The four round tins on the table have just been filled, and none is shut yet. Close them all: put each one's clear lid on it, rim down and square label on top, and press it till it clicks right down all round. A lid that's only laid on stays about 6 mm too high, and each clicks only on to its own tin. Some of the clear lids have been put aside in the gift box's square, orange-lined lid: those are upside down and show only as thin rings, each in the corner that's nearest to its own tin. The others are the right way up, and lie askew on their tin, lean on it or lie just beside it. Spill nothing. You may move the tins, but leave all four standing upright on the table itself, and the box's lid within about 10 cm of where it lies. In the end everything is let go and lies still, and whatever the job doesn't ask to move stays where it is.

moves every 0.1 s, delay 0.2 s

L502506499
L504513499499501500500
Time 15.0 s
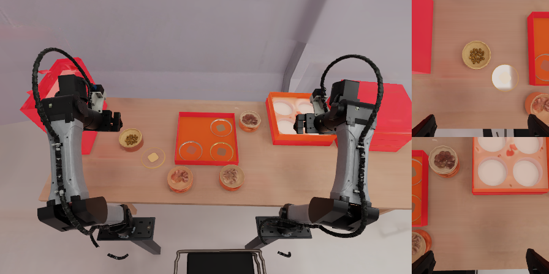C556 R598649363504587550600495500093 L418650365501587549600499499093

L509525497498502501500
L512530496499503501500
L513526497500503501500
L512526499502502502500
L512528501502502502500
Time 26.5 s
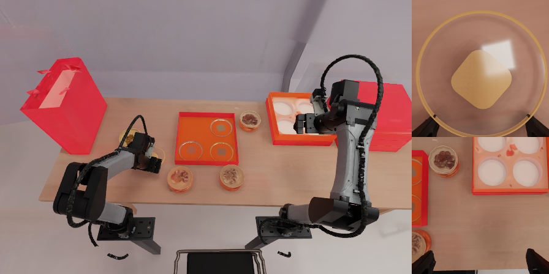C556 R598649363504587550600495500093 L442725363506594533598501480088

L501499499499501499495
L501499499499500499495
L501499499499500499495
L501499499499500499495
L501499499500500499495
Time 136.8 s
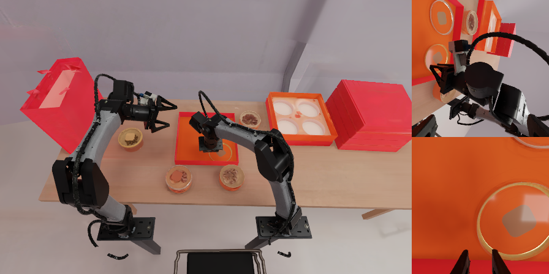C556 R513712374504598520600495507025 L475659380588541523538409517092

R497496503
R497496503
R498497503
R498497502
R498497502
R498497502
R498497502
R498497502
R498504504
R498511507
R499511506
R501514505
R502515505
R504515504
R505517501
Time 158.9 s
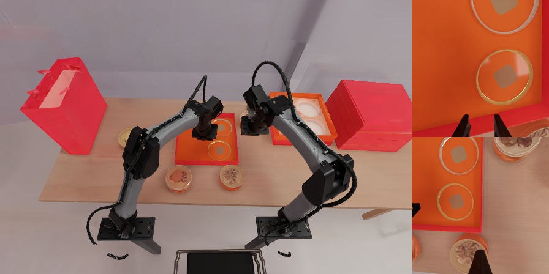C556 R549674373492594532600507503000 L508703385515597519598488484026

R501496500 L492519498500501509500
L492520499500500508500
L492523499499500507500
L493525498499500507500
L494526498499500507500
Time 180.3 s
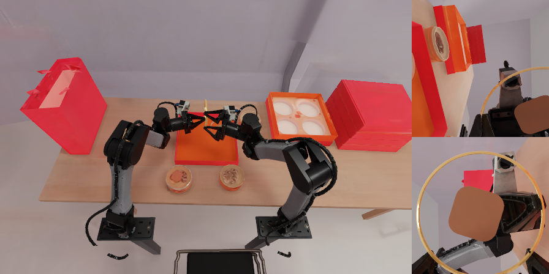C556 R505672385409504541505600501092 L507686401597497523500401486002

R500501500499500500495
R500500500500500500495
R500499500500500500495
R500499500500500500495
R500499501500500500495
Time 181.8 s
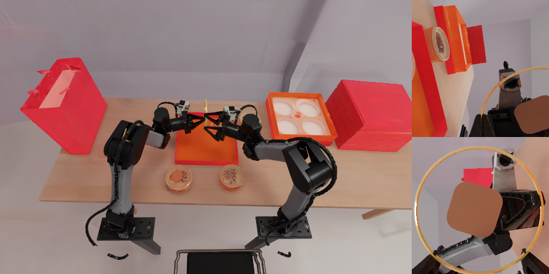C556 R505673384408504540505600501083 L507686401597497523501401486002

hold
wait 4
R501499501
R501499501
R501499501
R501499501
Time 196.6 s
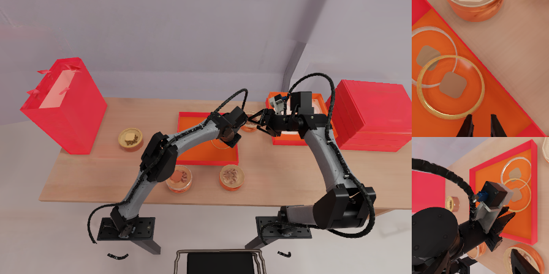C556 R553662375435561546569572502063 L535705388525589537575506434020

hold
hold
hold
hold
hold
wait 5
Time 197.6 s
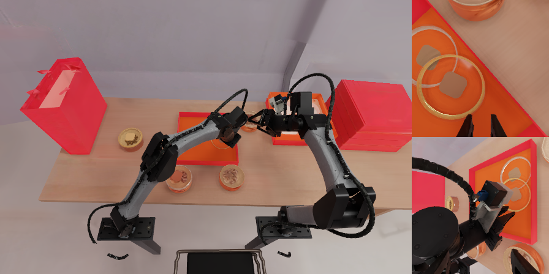C556 R553662375435561546569572501063 L535705388525590537575507434020

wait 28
R503499499500500500530
R507498498500500500530
R516497496500500500517 L502506498500501501500
R522497494 L504511496501502502500
R522497492 L505514496501502503500
R518497491 L504514498502502503500
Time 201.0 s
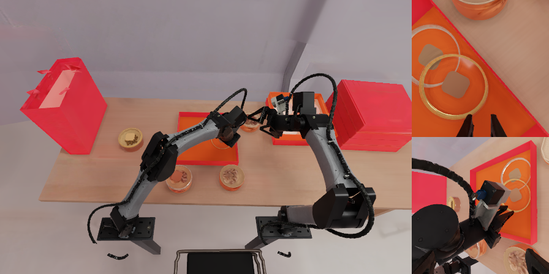C556 R555661375435560546568573501092 L534706388524590537575507434020

R514498490 L503512499502501502500
R513499491 L503509501
R511500492 L502507501502500501500
R509500492 L502509500
R509500492 L502510500
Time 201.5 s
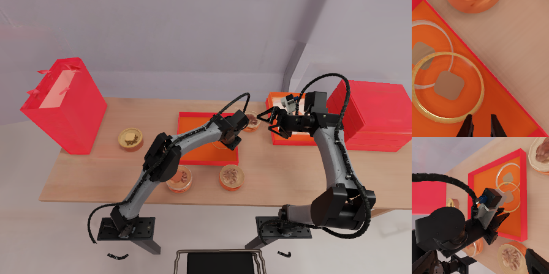C556 R563660374435559548568573502092 L535709387522590537574510433020

R509500492 L502509499502501502500
R509501493 L502508500
R506501494 L502507500
R503502495 L502505500
R501501495 L501504501
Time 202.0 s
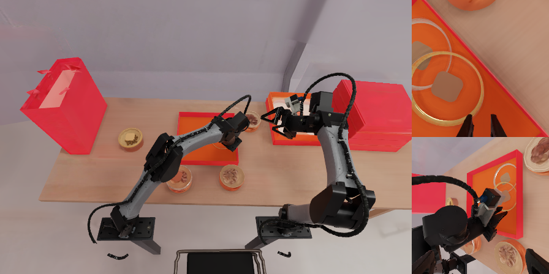C556 R566659373435559547568573502092 L536712387520591538573512433020

R501501495 L501503501
R501501496 L501503500
R501501496 L501503500
R501501496 L501503500
R501501496 L501503500
R501501496 L501503500
R501501496 L501503500
R501501497 L501503500
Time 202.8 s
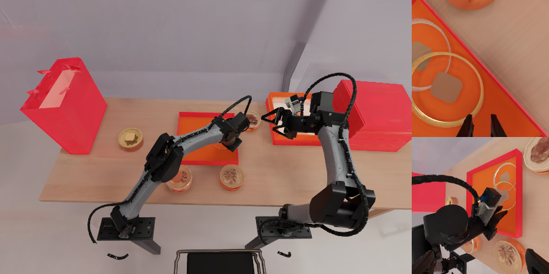C556 R566659373435559547568573502092 L536712387520590538573512433020

R502501498 L501503500
R502501499 L501503500
R502501499 L500503499
hold
hold
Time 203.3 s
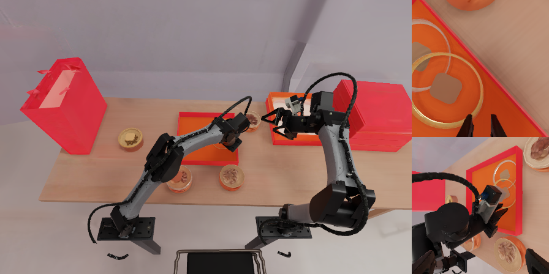C556 R566659372434560545568573502092 L536712387520590538573513433020

hold
hold
hold
hold
hold
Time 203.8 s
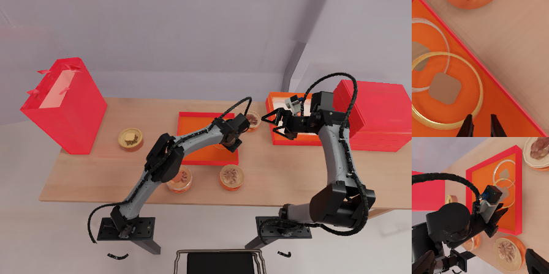C556 R566659372434560545568573502092 L536713387520590538573513433020

hold
L502503503
L504508505499499500500
L505512507
L506515509499498499500
L505508508
L505503509500498498500
L506500509501498497500
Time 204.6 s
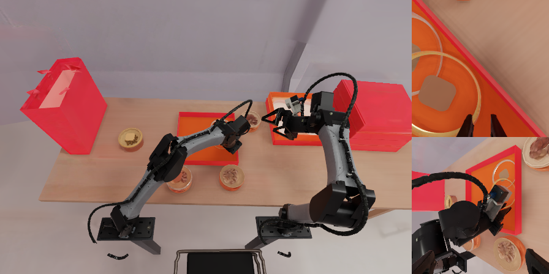C556 R566660372435561545569573501092 L536718388518591537572513432020

L506499509501498497500
L504502508500498497500
L503504508
L503505508
L503506507
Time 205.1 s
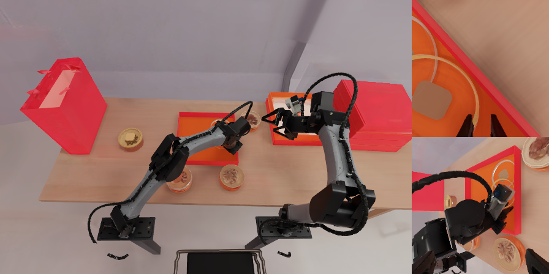C556 R566660372435561545569573501092 L538721388518591537573513432020

L502505506
L500504505
L499504504
L499504504
L498504503
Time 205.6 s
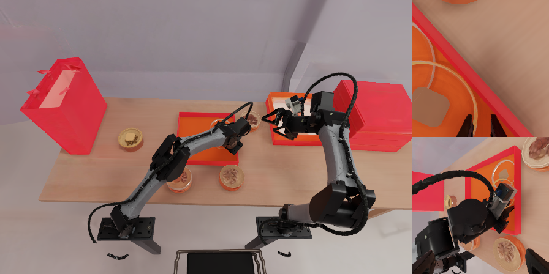C556 R566660372435561545569573501092 L539721389520590538573513433020

L498504503
L498504503
L498504503
L498504503
L498504503
L498504503
L498502503
L499501502
hold
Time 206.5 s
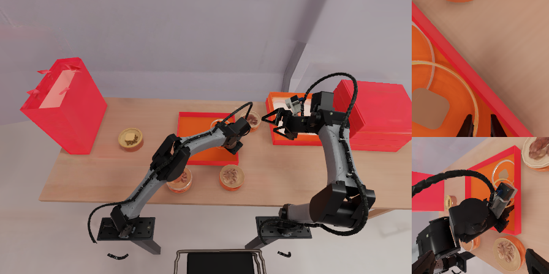C556 R566660372435561545569573501092 L538722390519590538573513433020

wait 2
L498501503
L497501504
L497501504500499500494
L499501502500500500494
L500501500500500500490
L500501499500500500492
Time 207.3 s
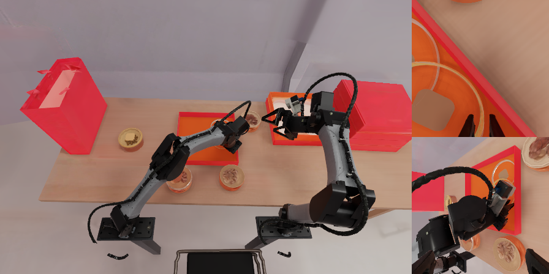C556 R566660372435561545569573501092 L538722391520590538574512434016

L500501499500500500494
L499502499500500500495
hold
hold
hold
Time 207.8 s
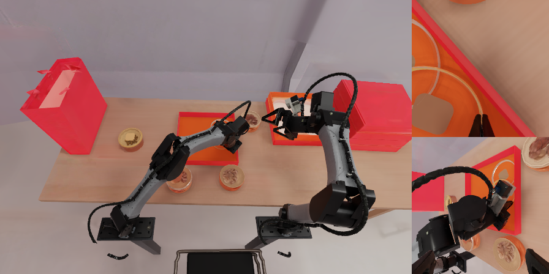C556 R566660372435561545569573501092 L538722391520590538574512434003

hold
L499501499499500501504
hold
hold
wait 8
L498497499
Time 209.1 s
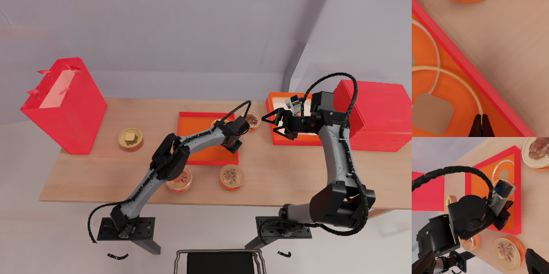C556 R566660372435561545569573501092 L538722391519590538574512434003

L497493500
L493483501
L490472501
L488461503
L486450504
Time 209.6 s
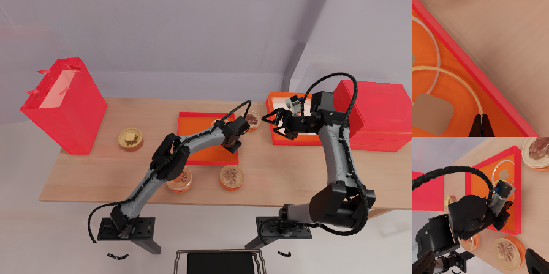C556 R566660372435561545569573501092 L537722390518591537574512433003

L486441505502500495500
L489433505503499491500
L491430505502499487500
L492434503500498485500
L491442501497496483500
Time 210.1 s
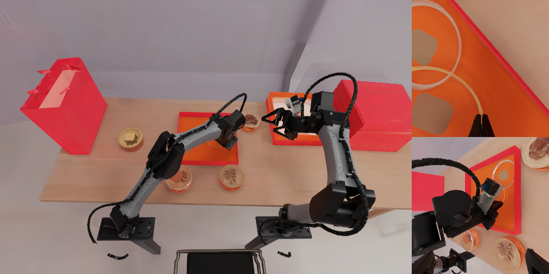C556 R566660372435561545569573501092 L531715391516593533575510435003

L490450499495495481500
L490455496493493478500
L491457495492493476500
L495454497492492473500
L498451499493492471500
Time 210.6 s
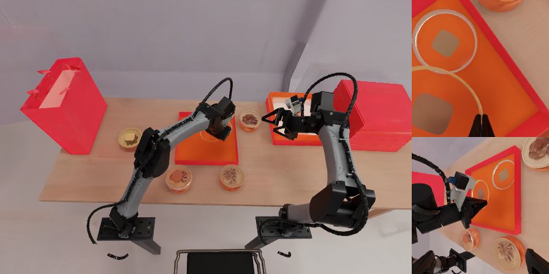C556 R566660372435561545569573501092 L524702391529592527580492441003

L499450500493491470500
L500449499493492469500
L500449499493492469500
L500449499493492469500
L499448499494492469500
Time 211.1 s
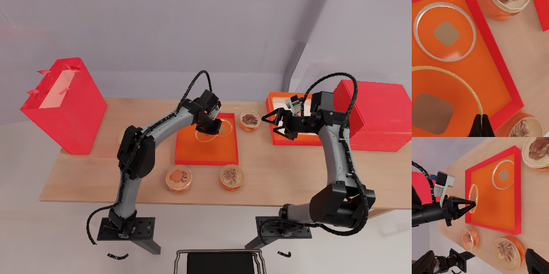C556 R566660372435561545569573501092 L518694390551584518581459458003

L499447498494492469500
L499446498495492469500
L499445498495492469500
R495501500500500503500 L498445499495493469500
R491503499500500505500 L496445499495493470500
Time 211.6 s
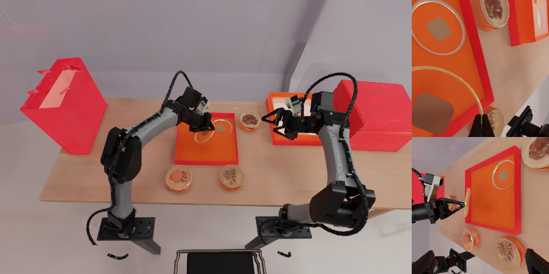C556 R566660372435561545569573501092 L515688389569570516572434477003

R477507498500500511500 L495445499496493470500
R465511495499499518500 L495445498496493470500
R454511494499498523500 L495444497496493470500
R452507498501498526500 L495443497497493470500
R464500502502500520500 L497448498501495476500
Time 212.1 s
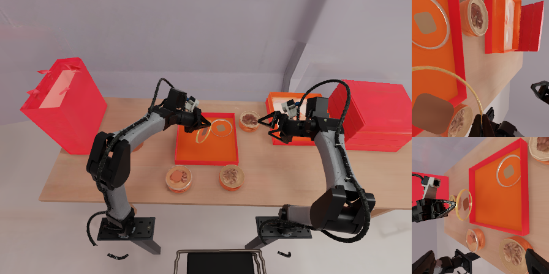C556 R561664370430556545562578499092 L511680388584551518552415498003

R464497503503500521500 L496448497501495476500
R462496504504500522500 L494447497501495476500
R467499501503499519500 L493453496502496479500
R465497501503499521500 L492451496502495478500
R463494502504500523500 L491448496501494477500
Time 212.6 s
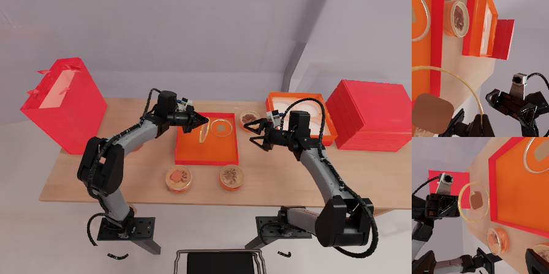C556 R544671368418537543540592496092 L508673388592531524528405516003

R468496500504500519500 L492453494503496480500
R467495502503501520500 L493454495504496481500
R467493505505503520500 L495457494505497482500
R471496503504503517500 L496462493506498485500
R474494503503503514500 L498468493508498489500
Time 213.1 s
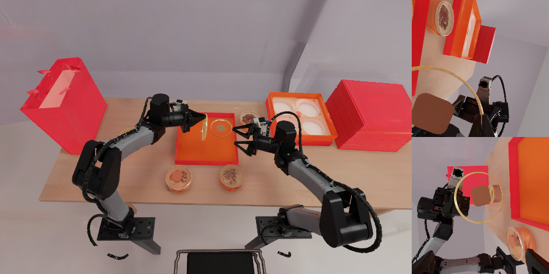C556 R531673366411519541519598497092 L506667388594517529509404526003

R478487505505504512500 L500472494510499492500
R477490503505504510500 L501477494510499493500
R483496501503503507500 L501479494510499494500
R488498502502504505500 L499480495510499495500
R490499502501504504500 L500480495509499496500
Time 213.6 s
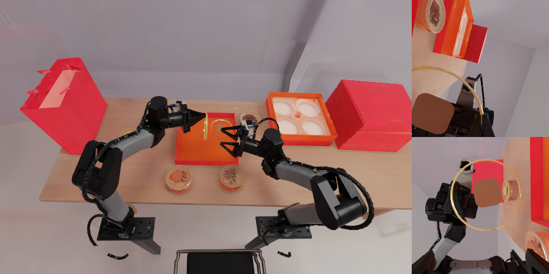C556 R521673366409508540508600498092 L506666388595512530503404527003

R489501501500503502500 L500481495509500496500
R489502501 L500482494509500496500
R490501501 L500482494509500496500
R490500502 L500482495508499497500
R489498503 L499483495508499497500
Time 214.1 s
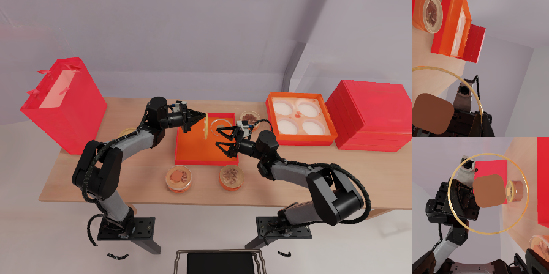C556 R517673366409506541506600498092 L506665388595510531502403526003

R491496503501502502500 L500483495508499497500
R494496503502502502500 L500483494508500497500
R496496503502502502500 L500483494508500497500
R497496502502502502500 L500483494508500497500
R497496502 L500483494508500497500
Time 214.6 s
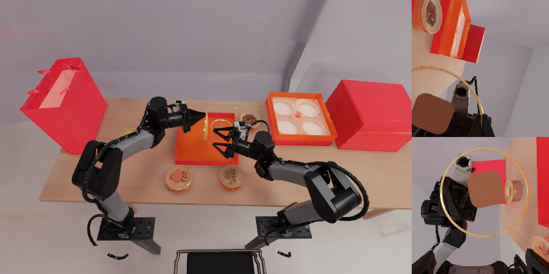C556 R514674366409507542506600498092 L506665388595510531502403526003

R497496501 L500483494508500497500
R497496501 L500484494508500497500
R497496501 L500484494507500497500
R497496501 L500484494507500497500
R497496500 L500484494507500497500
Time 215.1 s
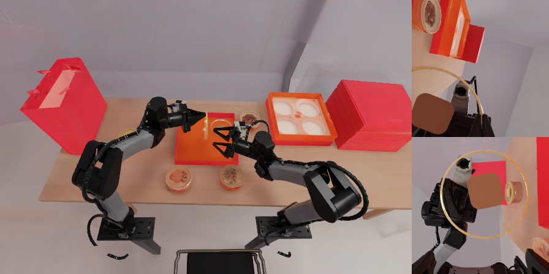C556 R514674366410506543506600498092 L506665388595510531502403525003

R497496500 L500484494507500497500
R497496500 L500484494507500497500
R497496500 L500484494507500497500
R497496500 L500484494507500498500
R497497501 L500485494506500498500
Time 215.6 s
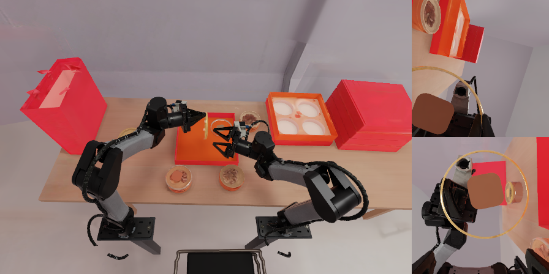C556 R514674366410506543506600498092 L506665388595509531501403525003

R499498501 L500485494506500498500
R499500501 L500485494506500498500
L500485494506500498500
L500485494506500498500
L500486495506500498500
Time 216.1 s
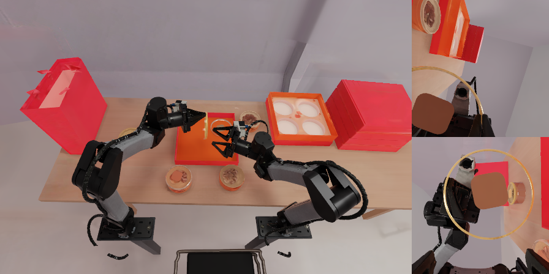C556 R514673366410504543505600499092 L506664388595509531501403524003

L499488496506500498500
L500493498504500499500
L500497500
L500498500
L500498500
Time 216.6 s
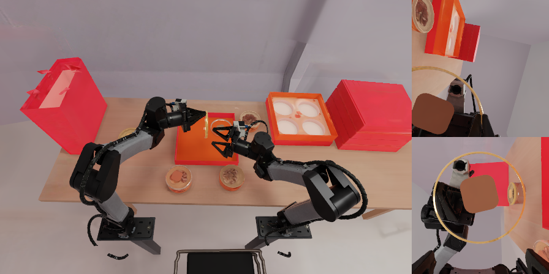C556 R513673366410504543504600499092 L506661387595507531500402521003

L500498500
R494500501499499501500 L500498500
R488500501 L500498500
R483499502 L500498500
R483496503500499502500 L500498500
R490495504 L500498500
R492496505
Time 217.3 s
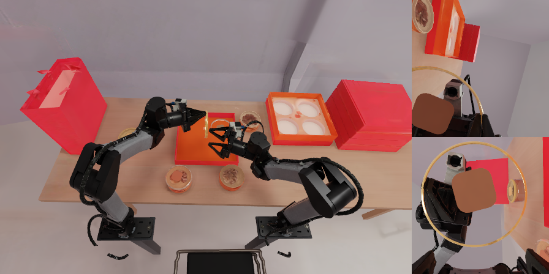C556 R508674366409505541504600498092 L506661387595507531500402520003

R493497505
R493496504
R496497506
R498498508
R499498507
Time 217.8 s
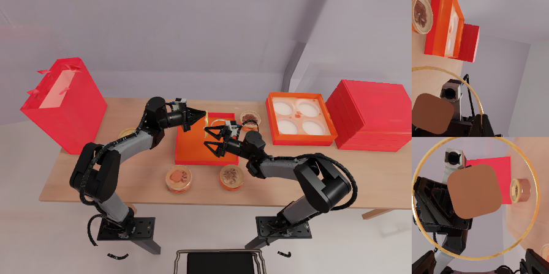C556 R506673367409504541503600498092 L506661387595506531500402519003

R500499508
R501498509
R502499509
R502499506
R502499503
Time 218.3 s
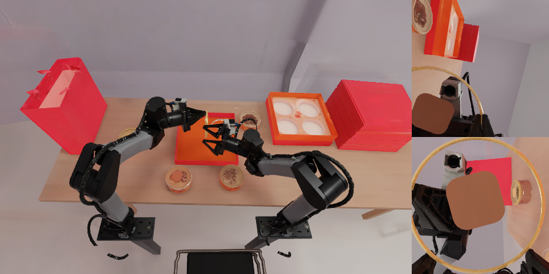C556 R504673369409503541503600498092 L506661387595506531500402519003

R503498503
R503498503
R503498503
R503498503
R503498503
R503499503
R502499502
hold
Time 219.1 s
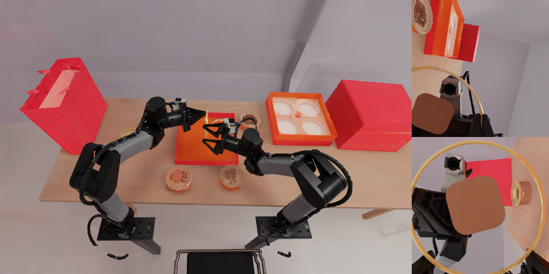C556 R504673370409503542503600498092 L506661387595506531500402519003

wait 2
R500500500502499500500
R500500501504499500500
R500500501504500500500
R500500500504500500500
R500499499503500500495
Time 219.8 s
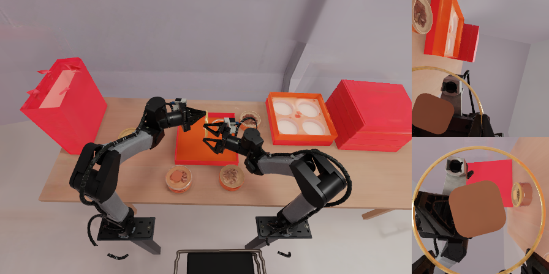C556 R505673371409502542502600499092 L506661387595506531500402519003

R500500499503500499495
R500502499502500499495
R500501499502500499495
R500501499502500499495
R500501499502500499495
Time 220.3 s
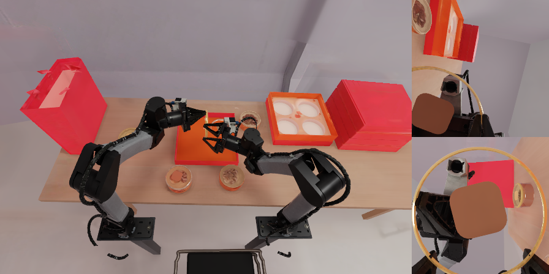C556 R504673371409501542501600500086 L506660387595506532500402519003

R501501499502500499495
R501501499502500499495
R501501500502500499495 L500502499
R501501500502500499508 L500502499
L500502499
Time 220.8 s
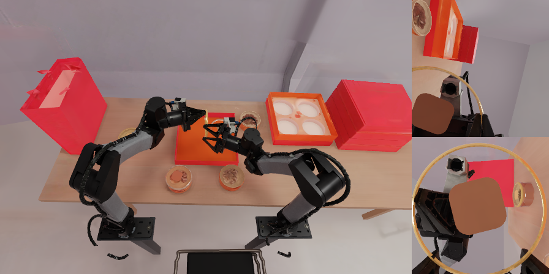C556 R504673370409501541502600500082 L506660388594506533500402519003

hold
L500501499
R501501499
hold
R501501498
R501501497
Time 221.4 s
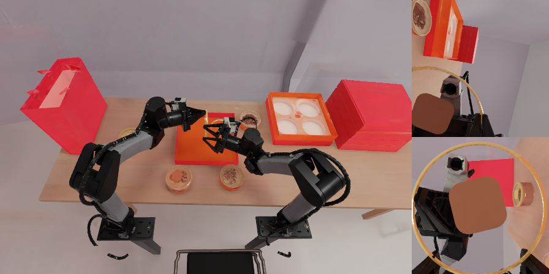C556 R504673370409501541502600501082 L506660388594506533500402518003

R501501497
R501501496
R501501495
R501501495 L500502499
R501501495
R501501495
R500501495
R501501496
R502501498
R502500499
R502500499
R502500499
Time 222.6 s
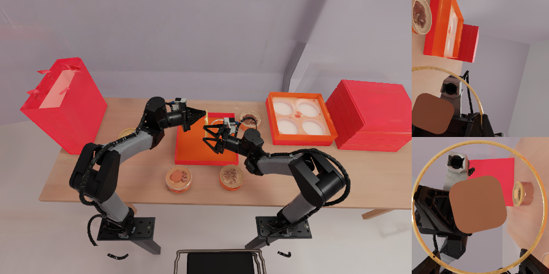C556 R504673370408501540502600502081 L506660387595506532500402519003

R502500499
R502500499
hold
hold
hold
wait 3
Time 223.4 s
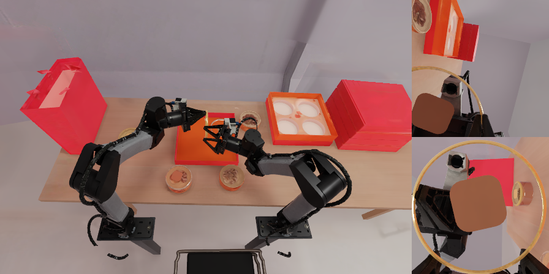C556 R505673369409501541502600502081 L507660387595506531500402519003

R500500501499501500504
hold
hold
R500499501499501501504
hold
R500499501499501501504
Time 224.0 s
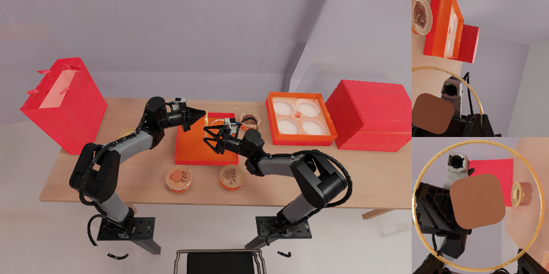C556 R505673369409502541503600502074 L506660388594506532500402519003

R500499501499500501504 L501500498
L501500498
R500499501499500501504 L501500498
L501500498
L501500497
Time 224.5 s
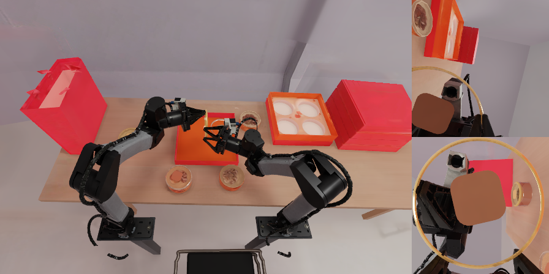C556 R505673369409502541503600502066 L506660388594506533500402519003

L502500497
L502500497
L502500497
L502500497
L502500497
L502500497
